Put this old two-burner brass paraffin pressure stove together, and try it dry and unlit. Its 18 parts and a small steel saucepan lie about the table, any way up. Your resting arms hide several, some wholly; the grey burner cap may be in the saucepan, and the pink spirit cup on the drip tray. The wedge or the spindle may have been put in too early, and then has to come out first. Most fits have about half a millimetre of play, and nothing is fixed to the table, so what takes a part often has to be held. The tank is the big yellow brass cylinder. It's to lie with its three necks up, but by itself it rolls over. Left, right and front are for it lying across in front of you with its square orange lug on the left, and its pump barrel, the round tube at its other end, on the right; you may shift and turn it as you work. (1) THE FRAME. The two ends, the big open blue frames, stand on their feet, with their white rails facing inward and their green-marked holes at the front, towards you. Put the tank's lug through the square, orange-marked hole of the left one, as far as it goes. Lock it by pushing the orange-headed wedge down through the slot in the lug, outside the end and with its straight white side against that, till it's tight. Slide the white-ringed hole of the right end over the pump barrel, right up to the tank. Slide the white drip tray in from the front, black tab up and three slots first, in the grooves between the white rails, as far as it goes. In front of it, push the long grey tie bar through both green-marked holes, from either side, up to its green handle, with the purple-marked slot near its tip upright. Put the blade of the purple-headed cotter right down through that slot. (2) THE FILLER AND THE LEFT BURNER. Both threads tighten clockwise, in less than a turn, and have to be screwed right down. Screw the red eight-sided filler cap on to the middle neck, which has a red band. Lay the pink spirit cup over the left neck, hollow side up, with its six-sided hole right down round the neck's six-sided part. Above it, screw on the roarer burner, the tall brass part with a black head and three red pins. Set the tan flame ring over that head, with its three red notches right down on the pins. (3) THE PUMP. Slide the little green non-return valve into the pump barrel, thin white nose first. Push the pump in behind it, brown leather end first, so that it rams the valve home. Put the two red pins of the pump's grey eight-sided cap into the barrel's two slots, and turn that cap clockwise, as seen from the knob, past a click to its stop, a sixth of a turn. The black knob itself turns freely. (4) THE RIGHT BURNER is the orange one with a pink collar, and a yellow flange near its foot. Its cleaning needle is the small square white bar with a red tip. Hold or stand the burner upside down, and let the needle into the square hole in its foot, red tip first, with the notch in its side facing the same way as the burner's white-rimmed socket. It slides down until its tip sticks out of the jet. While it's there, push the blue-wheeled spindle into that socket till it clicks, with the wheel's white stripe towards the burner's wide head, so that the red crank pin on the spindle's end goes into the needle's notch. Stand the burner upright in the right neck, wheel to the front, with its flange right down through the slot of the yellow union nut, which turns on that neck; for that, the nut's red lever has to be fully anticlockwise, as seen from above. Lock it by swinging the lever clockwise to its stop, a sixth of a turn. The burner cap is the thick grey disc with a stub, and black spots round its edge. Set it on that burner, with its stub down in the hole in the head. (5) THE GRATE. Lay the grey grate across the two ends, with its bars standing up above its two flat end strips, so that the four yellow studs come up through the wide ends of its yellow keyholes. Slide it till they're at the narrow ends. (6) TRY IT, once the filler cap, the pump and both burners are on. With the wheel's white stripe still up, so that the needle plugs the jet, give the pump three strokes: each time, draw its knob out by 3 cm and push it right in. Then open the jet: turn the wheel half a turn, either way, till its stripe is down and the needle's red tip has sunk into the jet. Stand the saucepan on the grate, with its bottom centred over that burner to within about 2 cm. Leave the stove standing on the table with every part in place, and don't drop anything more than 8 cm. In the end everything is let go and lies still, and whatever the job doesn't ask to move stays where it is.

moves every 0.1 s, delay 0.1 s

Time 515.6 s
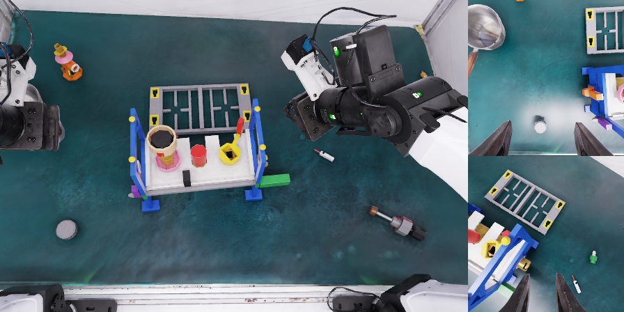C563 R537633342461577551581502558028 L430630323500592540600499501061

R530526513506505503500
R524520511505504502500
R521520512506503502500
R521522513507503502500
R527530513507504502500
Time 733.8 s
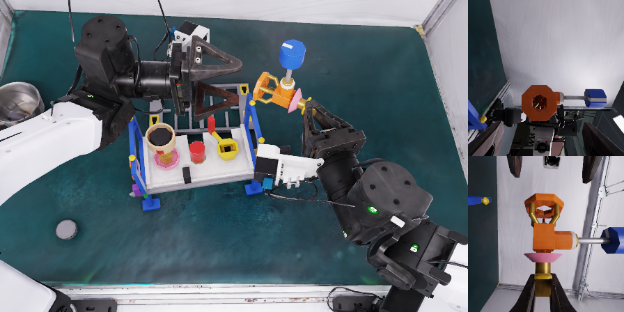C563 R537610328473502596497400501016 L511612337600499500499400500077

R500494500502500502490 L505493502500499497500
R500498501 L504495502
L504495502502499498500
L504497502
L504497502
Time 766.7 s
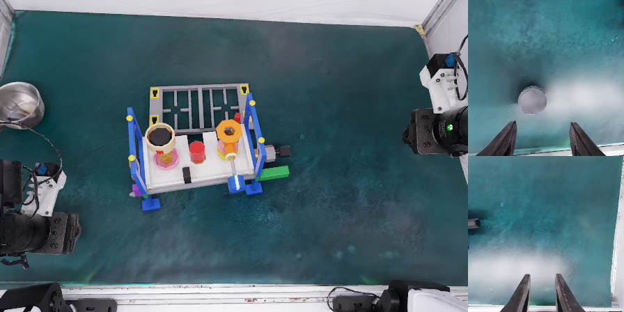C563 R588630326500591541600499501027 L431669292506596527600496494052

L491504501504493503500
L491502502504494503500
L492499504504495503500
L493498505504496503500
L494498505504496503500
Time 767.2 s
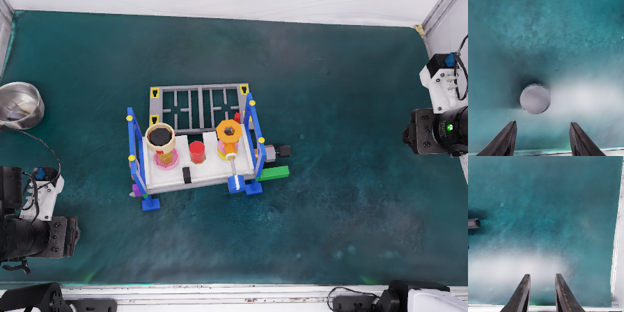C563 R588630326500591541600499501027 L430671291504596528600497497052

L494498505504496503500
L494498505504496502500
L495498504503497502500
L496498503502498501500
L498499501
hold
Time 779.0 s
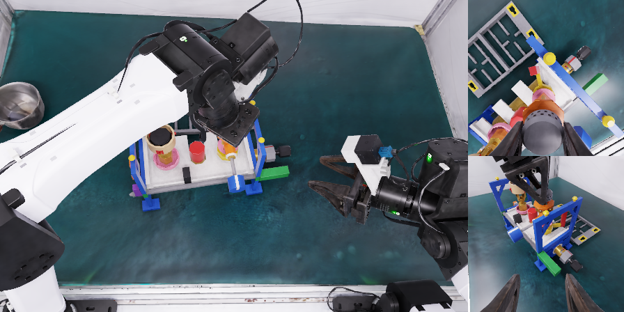C563 R545637312418535545550505587049 L508636332518594528582501443037

L499502499
L499502499
L499502500
hold
hold
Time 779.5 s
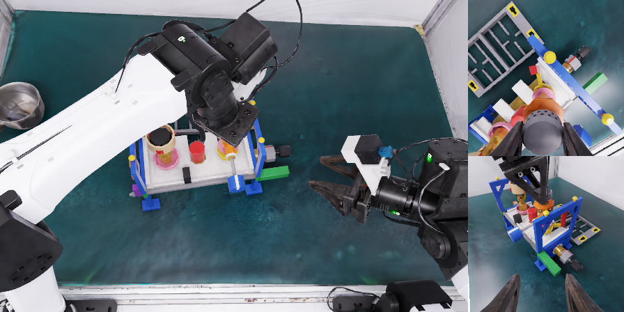C563 R545637312418535545550505587049 L508636332518594528582501443037

L500502500
L500504500
L500505500
L500505501
L501504501500500499490
L500504501
L500504500
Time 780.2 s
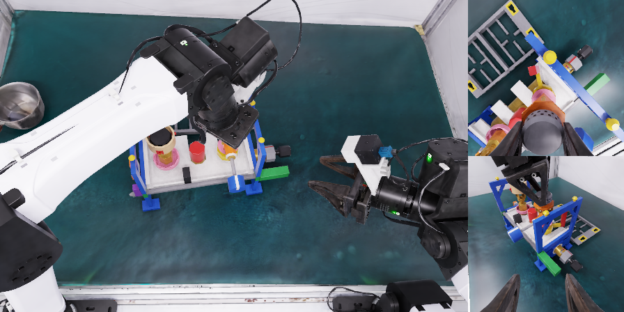C563 R545637312418535545550505587049 L508638332518594528582501443037

L500503500
L501505500
L501506500
L501506500
L501506499
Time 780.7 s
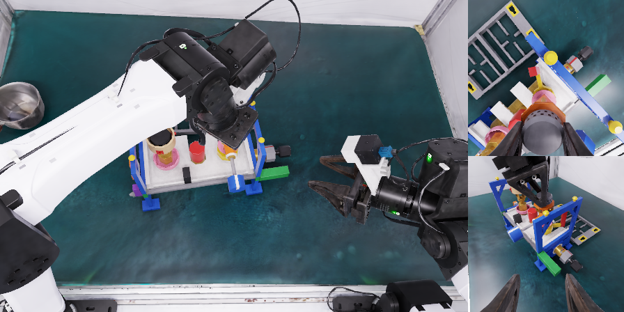C563 R545637312418535545550505587049 L508638333518594529583502444037

L501506498
L501506498
L501505498
L500505498
L500505497
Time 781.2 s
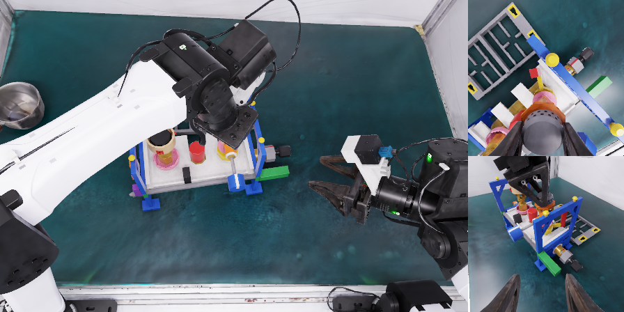C563 R545637312418535545550505587049 L508638333518594530583502444037

L501505497
L501505497
L500505498
L500505498
L501505497
L501505497
L501502498499501499490
L502500499500500499490
L502500499500500499525
L502500499499500499525
L501500500499500500523
L497500501
L497500501
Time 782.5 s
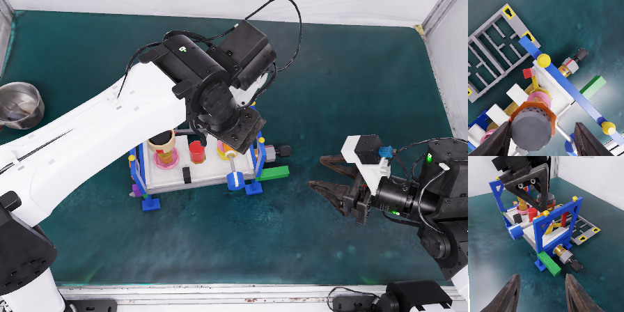C563 R545637312418535545550505587049 L509638332521593529582499443061

L497500501
L497500502
L496495500
L496490500
L494477495
L492465493
L496466497504499498500
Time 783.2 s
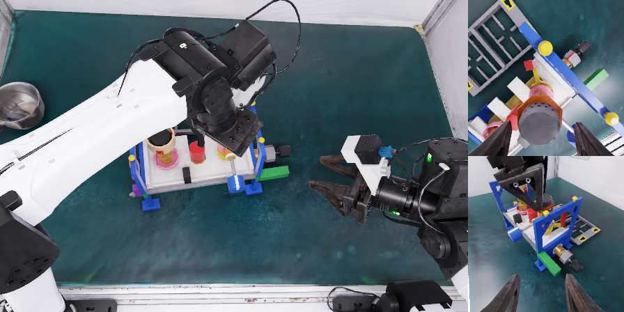C563 R545637312418535545550505587049 L507637330518595526582500443061

L497475500504499498500
L498486501504499498500
L499486502504499498500
L501485504505499497500
L501485504505499497500
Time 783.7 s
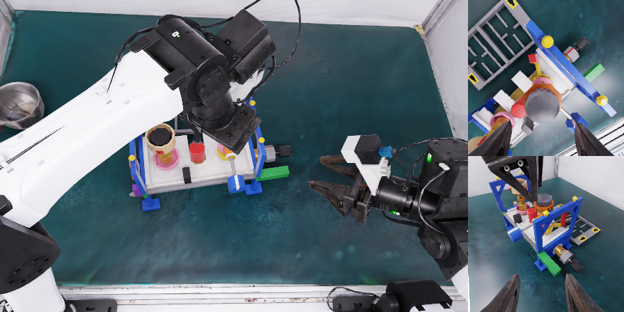C563 R545637312418535545550505587049 L506634329517595525582500443061

L502485505506499496500
L502486504505499497500
L501488504505499497500
L501490503504499498500
L501494502
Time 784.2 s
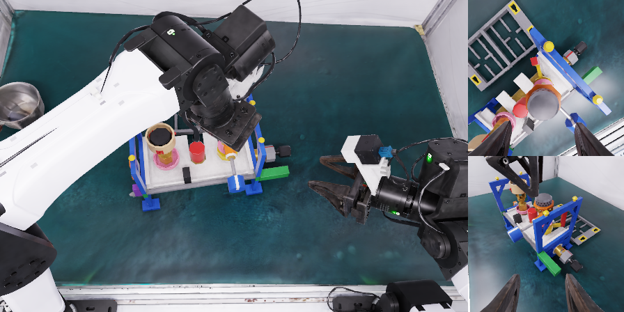C563 R545637312418535545550505587049 L506631329518594528583501444061

L501498501
hold
hold
hold
L500503515498495500493
L500505530497489500493
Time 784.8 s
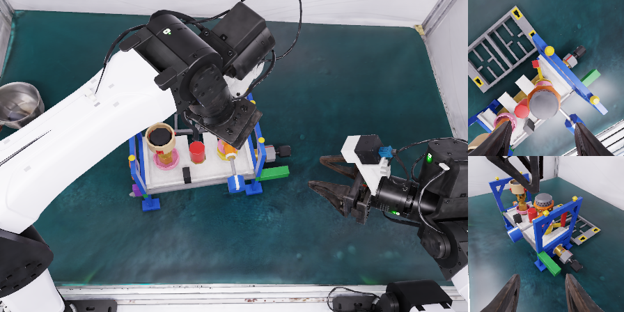C563 R545637312418535545550505587049 L506629330519593530583501444060

L500508538496486501500
L492526540493483503482
L486537537491482505482
L485538534491482505491
L485538534492483504486
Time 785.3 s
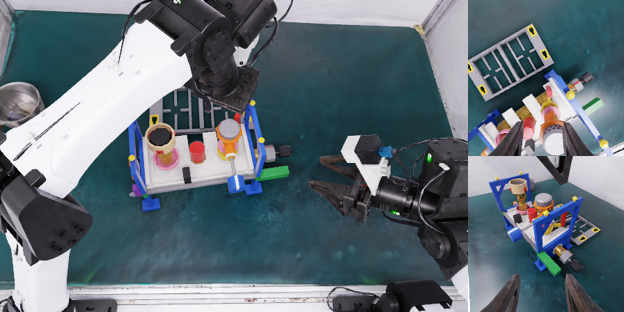C563 R545637312418535545550505587049 L507630345517593533591498459038

L484541532493483503486
L482544531492483503492
L487535523494487503500
L488537524495488502500
L487540523495488502500
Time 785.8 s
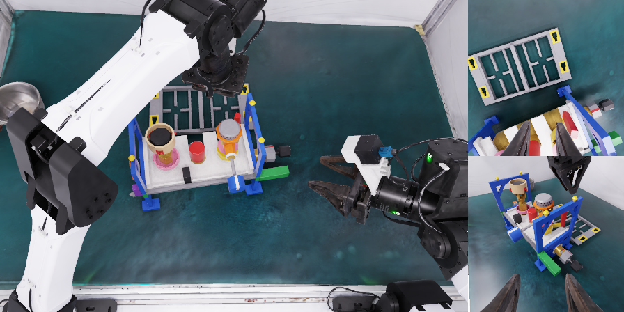C563 R545637312418535545550505587049 L503640356510595531597497477024

L486546528496487502500
L487542523496489503500
L486545521496490503500
L486546520496490502500
L484550521495489502500
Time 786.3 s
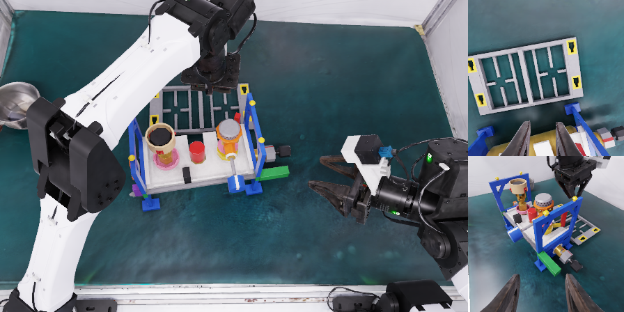C563 R545637312418535545550505587049 L500649364506595531599497490024

L484549518494490503500
L485549513494491503500
L487542509495493503500
L488538508496494502500
L487537507496494503500
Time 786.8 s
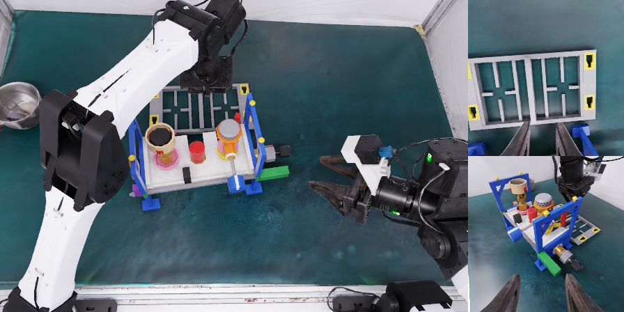C563 R545637312418535545550505587049 L497659370504595531600496500024

L487538506495495503500
L487537504494495504500
L488535502494496503500
L488534501494496503500
L488531501495497503500
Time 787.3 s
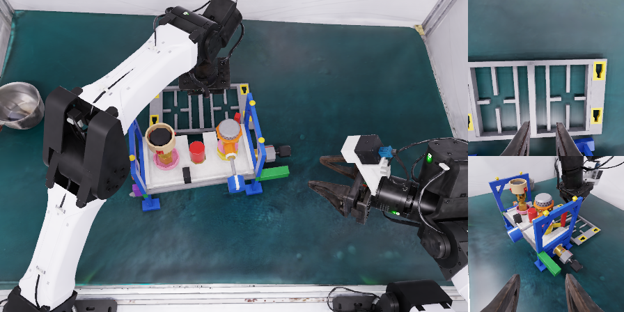C563 R545637312418535545550505587049 L495664373503595531600495505024

L488532501495497503500
L489531499494497504500
L490529498494498504500
L490527498494498504500
L490524498495498503500
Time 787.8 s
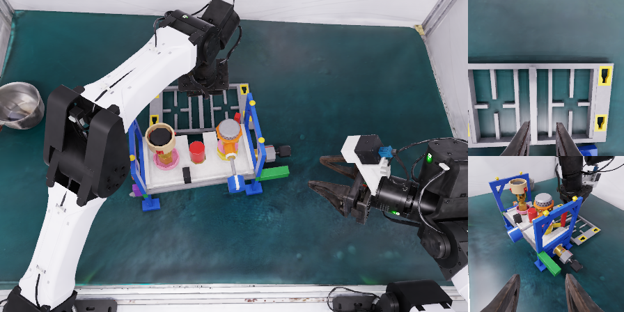C563 R545637312418535545550505587049 L495667374502595531600495507024

L490522498495498503500
L490522498495499503500
L491521497495499503500
L494516496496500503500
L497508496497500502500
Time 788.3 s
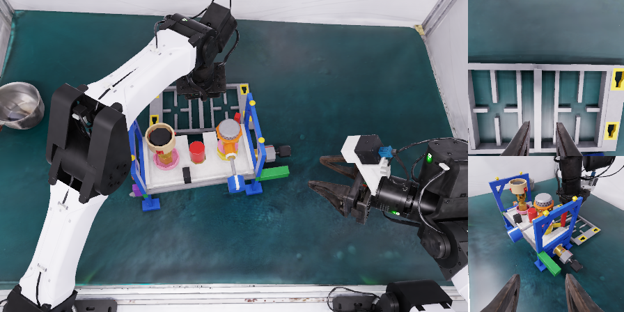C563 R545637312418535545550505587049 L493671374500596528600497508024

L500501498
L500499498
L501498499
L501497500
L501497500
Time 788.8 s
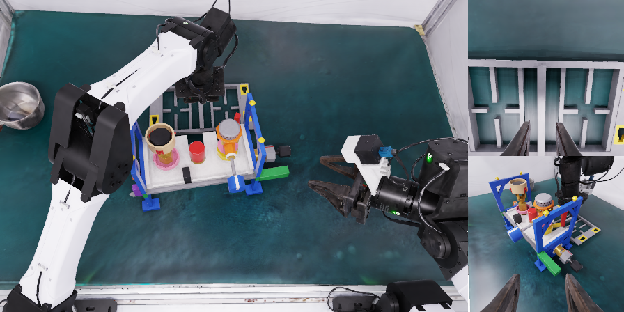C563 R545637312418535545550505587049 L492673373499597526600499509024

L502497501
L502498501
L501499501
hold
hold
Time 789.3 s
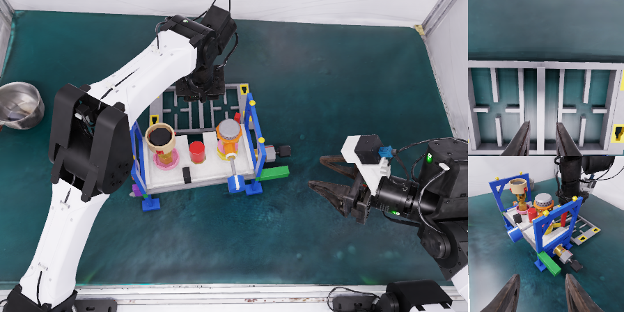C563 R545637312418535545550505587049 L492672373499597526600499509024

hold
L499508501
L497515503500500501500
L498515502
L497518503
L498517505
L498516506
L498515506
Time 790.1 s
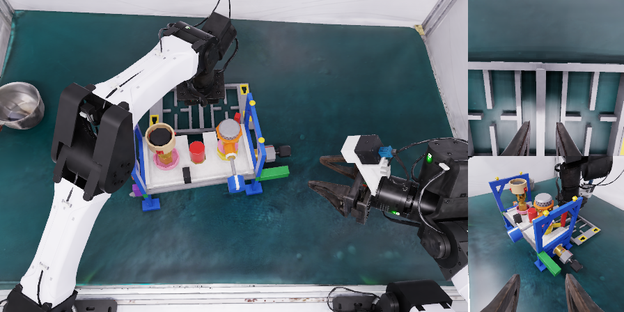C563 R545637312418535545550505587049 L492677374498597526600499509024

L497511504
L497510504
L496511505
L496512505
L495512504
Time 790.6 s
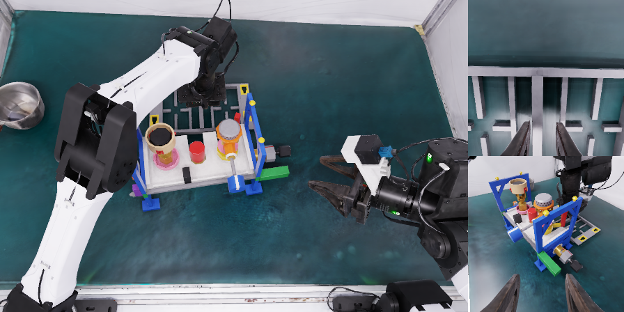C563 R545637312418535545550505587049 L492680375499596526600499509024

L496511503
L496508503
L496506503
L496505502
L496504502
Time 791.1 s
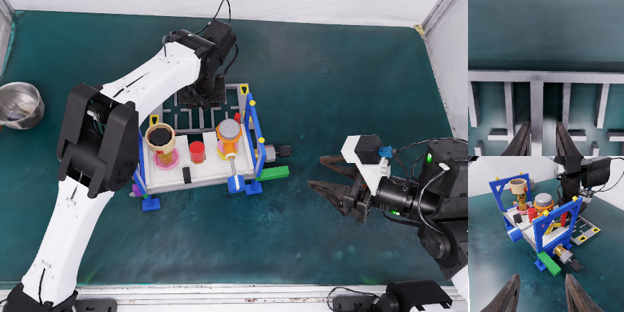C563 R545637312418535545550505587049 L492682375499596526600499509024

L496504502
L496504501499500501493
L497503501499500501493
L499502500
L500502499
L500502499
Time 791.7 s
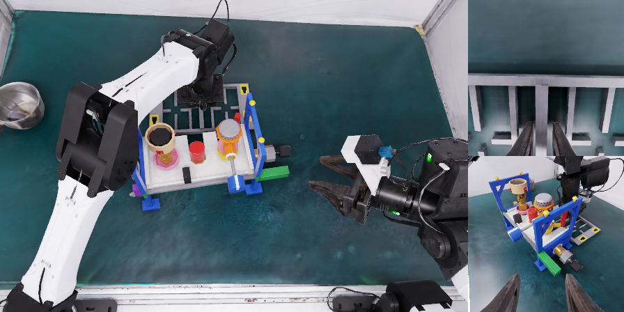C563 R545637312418535545550505587049 L491682376498596526600500509017

L500502499
L500502499499500500491
L500502499500500500491
L501502499
L501502499
L501502499
L501502499
L501502499500500499489
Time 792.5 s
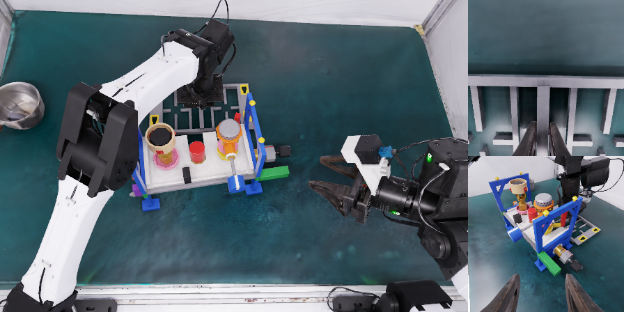C563 R545637312418535545550505587049 L491682376497596526600500509011

L501502499500500499489
L501502499499500499490
L501502499
L501502499
L501502499
L501502499
L501502499
L501502499
L501502499
L501502499
L501502499
L501502499
L501502499
L501502499
L501502499
L501502499
L501502499
L501492499
L501482499
L501474499
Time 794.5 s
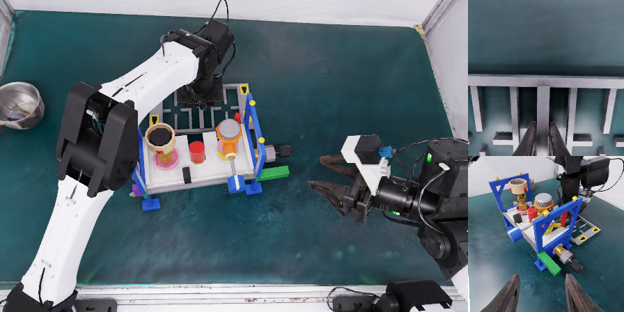C563 R545637312418535545550505587049 L491682376498596526600500509010

L501465499
L500467499
L500471501
L500477500
L501478502503500499490
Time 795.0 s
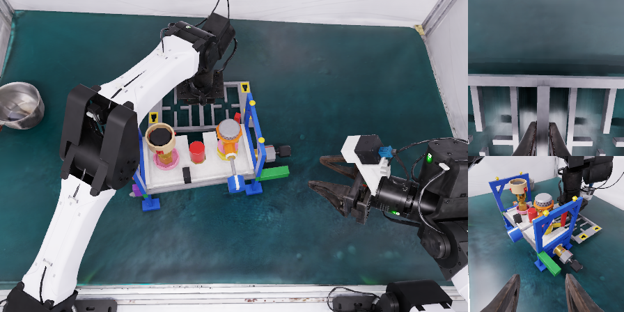C563 R545637312418535545550505587049 L491679375497597523600501509010

L501477503504500499490
L502477504504500499490
L502478505504500498490
L502480505504500498490
L501485502503500499490
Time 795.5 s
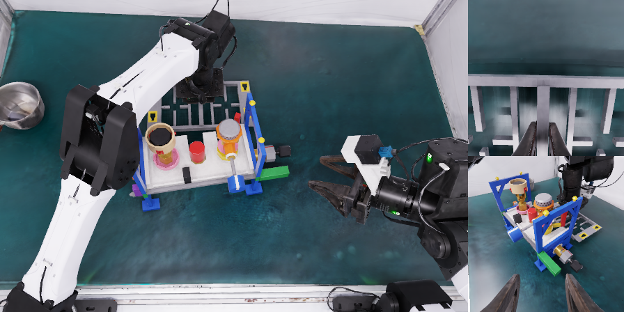C563 R545637312418535545550505587049 L491677375497597523600501509010

L500488501
L500488501
L500490502
L500493501
hold
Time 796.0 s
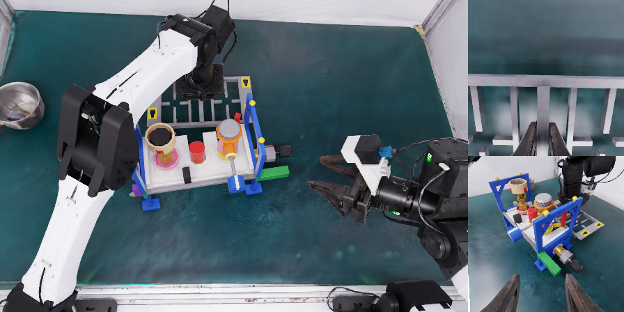C563 R545637312418535545550505587049 L491674376498597525600500509010

L500503500
L500504500
L500504500
L500504500
L500504500
L499504500
L500504500
L500504500
L500504500
R494490509494501505500 L503498505502496494490
R489481518488503510500 L506493510505493487490
R484471526484505515485 L508486515507490481490
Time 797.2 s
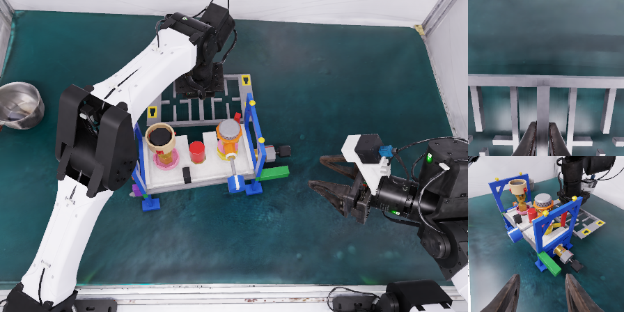C563 R545637313418535545550508586049 L491674376499596526600499509010

R481466530483506517485 L510474519510488475490
R479464530483506518478 L513462525513487472490
R479463531482507518486 L515457525513487470490
R478462531482506518492 L517456524513489469490
R477464531482506519500 L517458521512490469490
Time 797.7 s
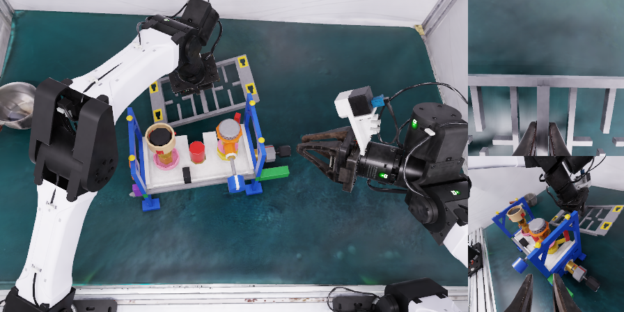C563 R537629323414531540550539577022 L492670380515592535594476522010

R475467530481506519500 L515457518512491468490
R474469529481505519500 L514453518512492468490
R473468528481505518500 L513447517513493467490
R473468528482504518500 L513442517514494466490
R471469527481503518500 L511439513514496466490
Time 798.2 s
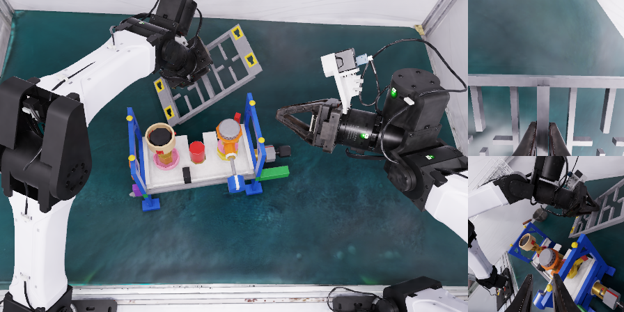C563 R527622332410524537542568559022 L493661384536581547579447531010

R471471526481503519500 L510436510514497466490
R469473525481502519500 L509433505514499466490
R469474523481502518500 L508431502515501465490
R468474522481501518500 L506429496516503465490
R468474521481501518500 L504427492516505466490
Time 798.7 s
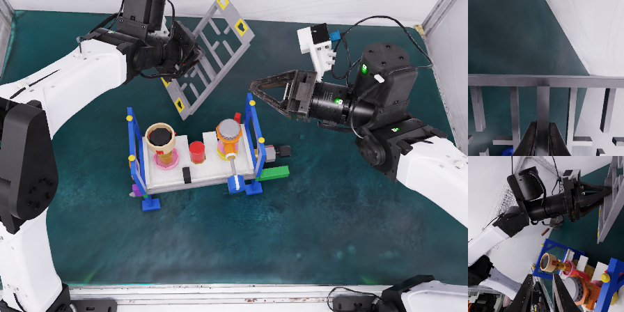C563 R515616340407516533528589536022 L492647384555561557555422530010

R478478515487501514500 L505439494514505474490
R478480514488501513500 L505437490515507475490
R477481513487500513500 L503438484515509475490
R478482513490500512500 L502446482513509478490
R477485512489499512500 L499442478514510478490
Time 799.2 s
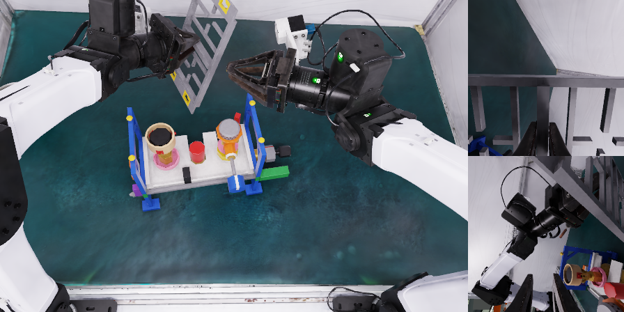C563 R505613345405509529513598515022 L490634380568539562532408523010

R478485511488500512500 L499440474516511478490
R477484511489499512500 L498443470515511479490
R483485508493500509500 L498446470515511482490
R491487506498501506500 L499451473514511485490
R496487505501502504500 L500458474513511487490
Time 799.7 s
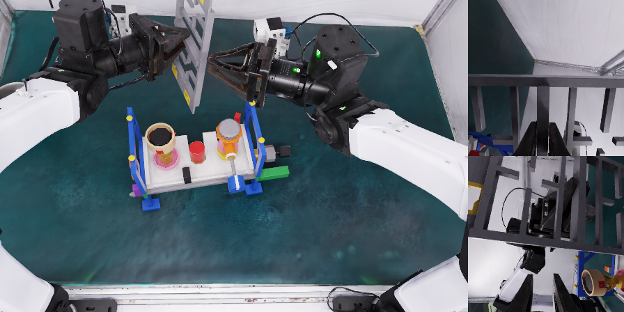C563 R498612347403504526504600499022 L487623372577520560514402515010

R497488505503502503500 L500464477512510489490
R497489505503502503500 L500469479511509491490
R497489504504501503500 L500472482510508493490
R497491503503501502500 L500472483510507494490
R497496502 L500473484510507494490
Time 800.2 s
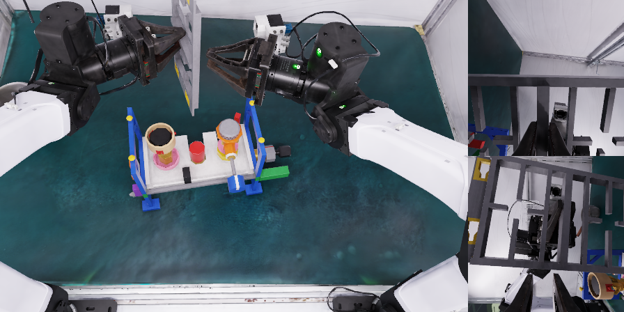C563 R498609348404501527501600499022 L487617366582510557505401510010

R498500502 L499475484509507494490
R499502501 L499476484509507494490
R500503501 L499478486509506495490
L500479488509505496490
L501480490508505497490
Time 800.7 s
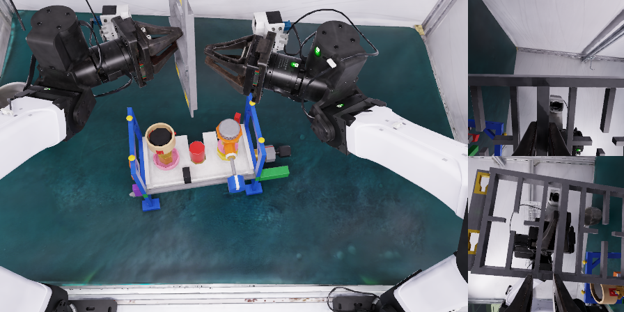C563 R497609348404500527500600500022 L486615364584505555501400507010

L501482491508504498490
L501483491507504498490
L501483492507504498490
L500484493507504498490
L500489495505502499490
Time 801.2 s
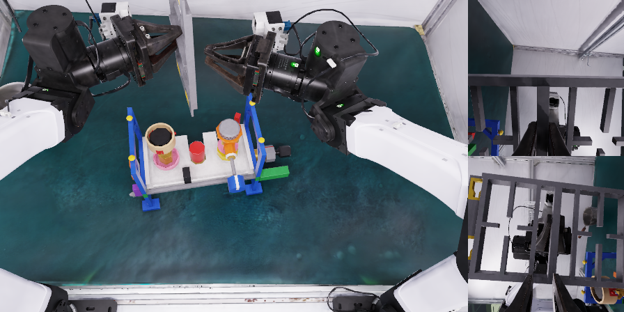C563 R497609348404500527500600500022 L486612362585502553500400504010

L500495498503501499490
hold
hold
L500502501
L500503501
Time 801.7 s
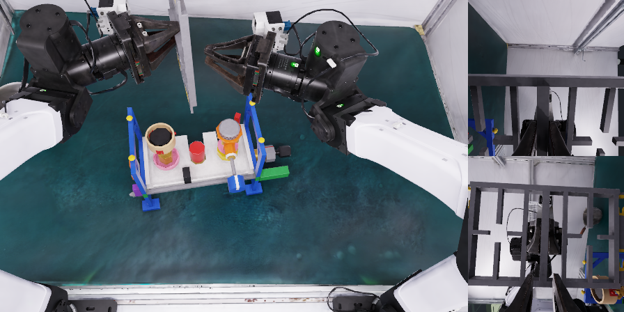C563 R497609348404500527500600500022 L486609361586499551499400499010

L500503501
L500503501
L500502502
L500502501
L500502501
L500502501
R493501502 L500502501
R486501503500499499500 L500502501
R483500504 L500502501
R483498503 L500502501
R487498503 L500502501
R488498503
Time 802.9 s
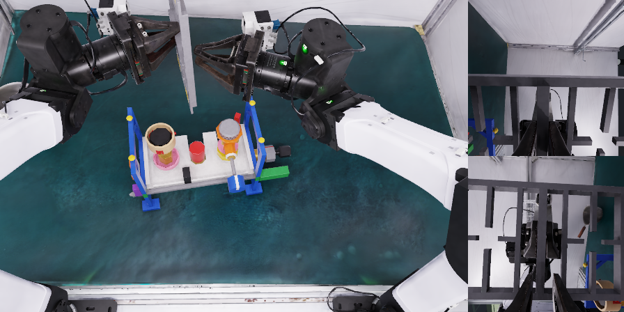C563 R493610349403501525501600499022 L486609361586499551499400500010

R490498503
R490498503
R490497504
R492497503
R493498503
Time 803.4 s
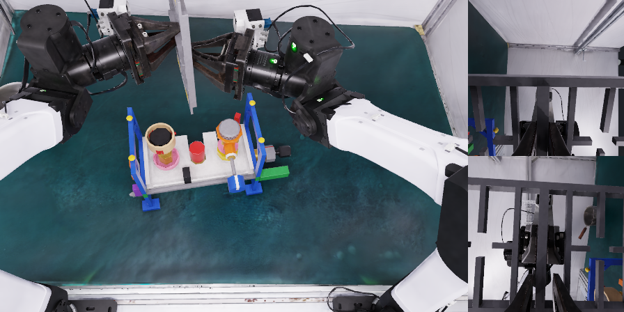C563 R489610350403501525501600500022 L486610361586499551499400500010

R494498502
R495498502
R496498501
R497497501500500499495
R498497501500500499495
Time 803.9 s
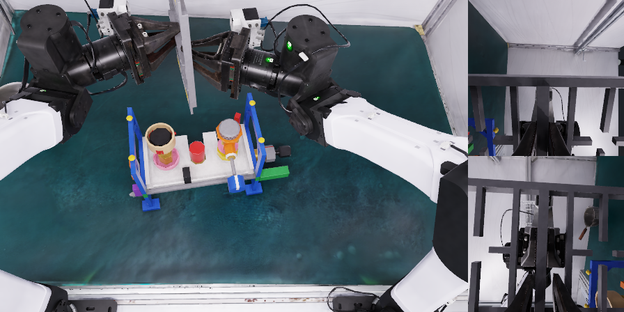C563 R488610350403501526501600499021 L486610361586499551499400500010

R498497501
R498499500
hold
hold
R500500500500500500491
